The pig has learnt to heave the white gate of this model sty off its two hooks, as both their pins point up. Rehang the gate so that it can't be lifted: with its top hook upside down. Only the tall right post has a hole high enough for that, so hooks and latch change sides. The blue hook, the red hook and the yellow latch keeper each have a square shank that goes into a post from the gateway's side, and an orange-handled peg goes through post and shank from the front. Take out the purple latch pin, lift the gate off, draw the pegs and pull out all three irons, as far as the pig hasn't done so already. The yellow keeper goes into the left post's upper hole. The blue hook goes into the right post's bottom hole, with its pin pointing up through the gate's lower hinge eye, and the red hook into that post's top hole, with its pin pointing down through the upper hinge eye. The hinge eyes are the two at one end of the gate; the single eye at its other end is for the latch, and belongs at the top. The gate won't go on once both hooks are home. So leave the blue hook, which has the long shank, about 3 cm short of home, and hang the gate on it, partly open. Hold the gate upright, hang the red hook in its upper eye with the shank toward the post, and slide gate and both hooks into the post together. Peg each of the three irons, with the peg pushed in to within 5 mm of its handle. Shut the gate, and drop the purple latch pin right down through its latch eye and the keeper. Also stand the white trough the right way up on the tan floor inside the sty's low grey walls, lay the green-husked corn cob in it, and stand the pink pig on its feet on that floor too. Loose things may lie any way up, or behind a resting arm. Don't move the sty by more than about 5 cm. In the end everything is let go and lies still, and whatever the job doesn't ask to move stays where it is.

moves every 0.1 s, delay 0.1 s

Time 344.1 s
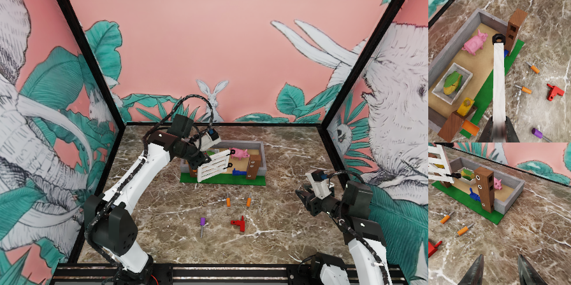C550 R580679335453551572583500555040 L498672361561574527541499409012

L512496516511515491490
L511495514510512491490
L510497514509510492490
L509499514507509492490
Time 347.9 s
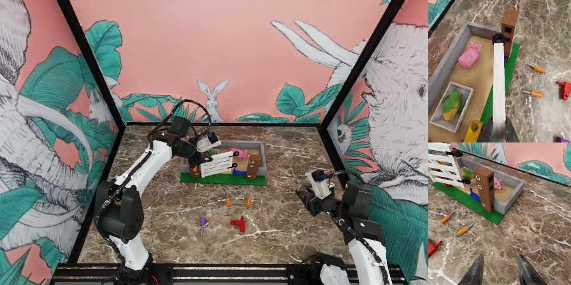C550 R580679335453551572583500555040 L500679366572567521524504403012

L500505501
L501505501
L501506501
L501505501
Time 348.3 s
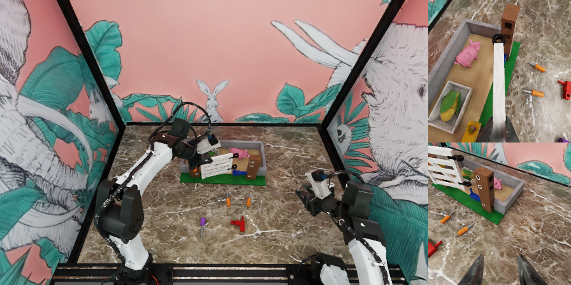C550 R580679335453551572583500555040 L500681366572566521524505403012

L501503501
hold
hold
hold
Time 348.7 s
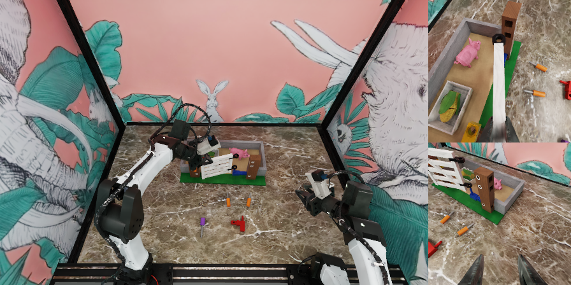C550 R580679335453551572583500555040 L500682366572566522524505403012

hold
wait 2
L500501500
L500502500
L500503500
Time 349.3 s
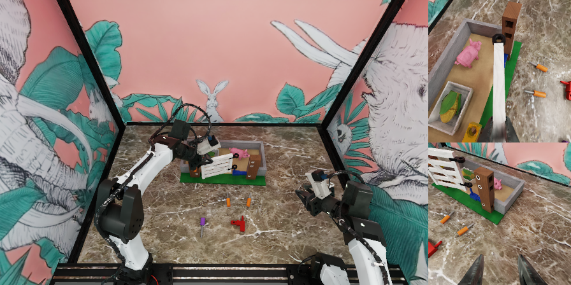C550 R580679335453551572583500555040 L501682366572566522524505403012

L500504500
L500506500
L500508500
L500506500
